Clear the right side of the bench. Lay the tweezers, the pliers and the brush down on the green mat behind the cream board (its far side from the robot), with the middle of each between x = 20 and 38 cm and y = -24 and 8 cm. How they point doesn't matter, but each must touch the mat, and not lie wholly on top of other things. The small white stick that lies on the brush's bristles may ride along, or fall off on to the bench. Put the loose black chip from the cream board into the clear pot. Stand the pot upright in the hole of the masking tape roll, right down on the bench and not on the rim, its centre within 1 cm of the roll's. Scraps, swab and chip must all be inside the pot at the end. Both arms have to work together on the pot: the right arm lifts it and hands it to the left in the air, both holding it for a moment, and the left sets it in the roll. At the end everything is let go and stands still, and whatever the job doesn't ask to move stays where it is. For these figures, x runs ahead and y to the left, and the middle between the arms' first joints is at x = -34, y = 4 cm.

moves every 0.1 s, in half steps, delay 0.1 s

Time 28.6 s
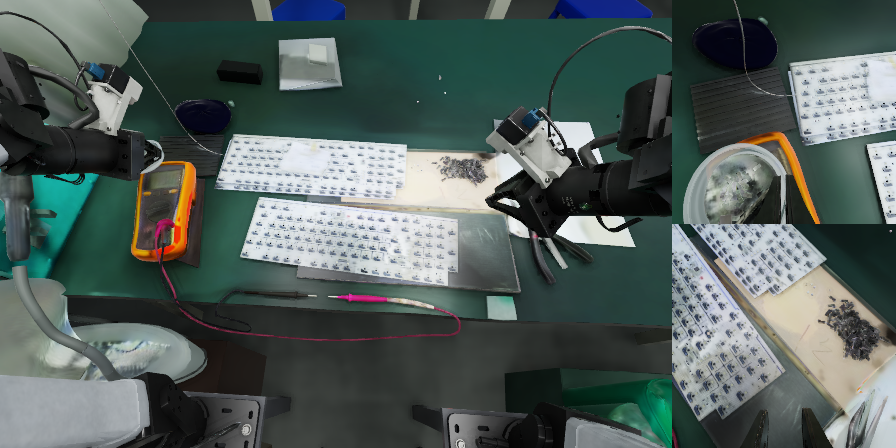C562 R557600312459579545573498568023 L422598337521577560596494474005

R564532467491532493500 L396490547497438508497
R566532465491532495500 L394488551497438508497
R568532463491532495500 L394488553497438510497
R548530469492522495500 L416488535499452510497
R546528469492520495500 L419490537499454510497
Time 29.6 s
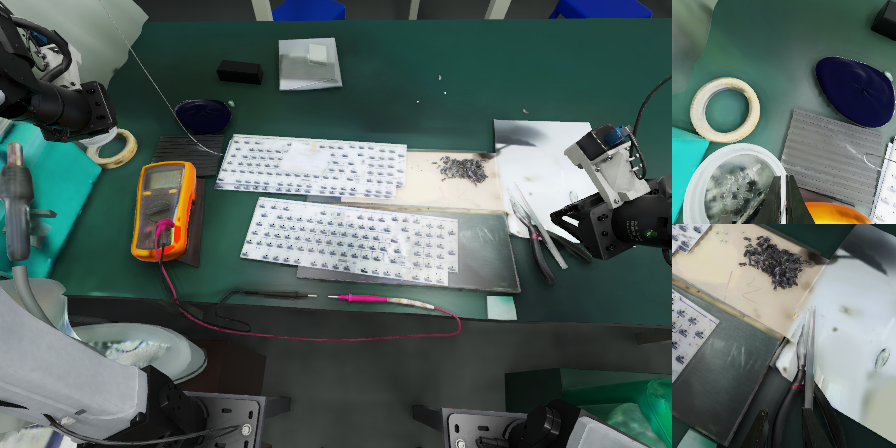C562 R581603305481582554592495540023 L397598356487580558596496527005

R532550469492506499500 L433496557497460510497
R525558473492500501500 L439496564497464508497
R521566472490498503500 L438496574499466510497
R507554475492496503500 L452496549501474510497
R498554478494494503500 L459518540501482510497
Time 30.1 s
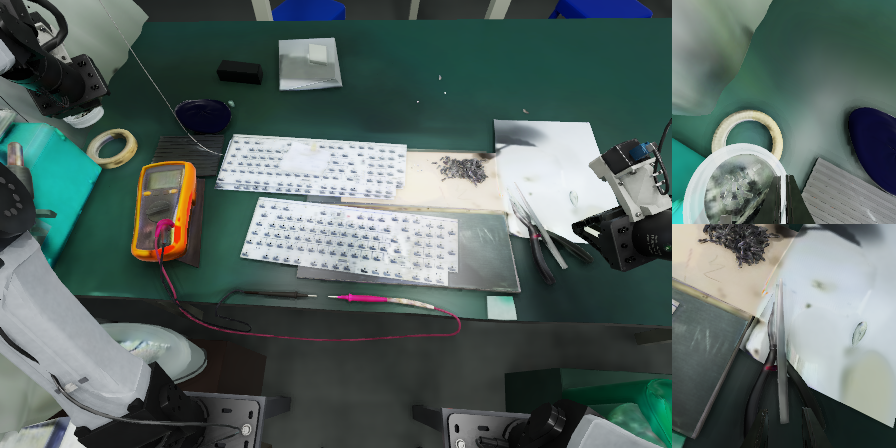C562 R589608303486583554594494534023 L386599369475581552589498546005

R496556481496494504500 L462532536499488508497
R494560479493496505500 L462542538499490508497
R490560477491496507500 L471550523499492508497
R488554479493496507500 L477542511499492508497
R488550481493496507500 L480530502501492510497
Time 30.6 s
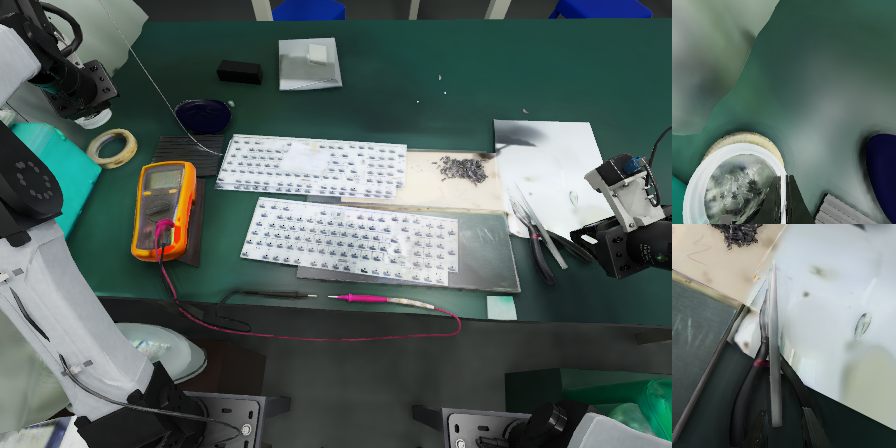C562 R592614303486583554593492535023 L382606376473581552587498549005

R484546480493496507500 L483538494497492508497
R484540482495498506500 L485544488493492505497
R484538480495498506500 L485536490493492505497
R484538480493498507500 L485536490495492508497
R484538480493498507500 L487540491495492508497
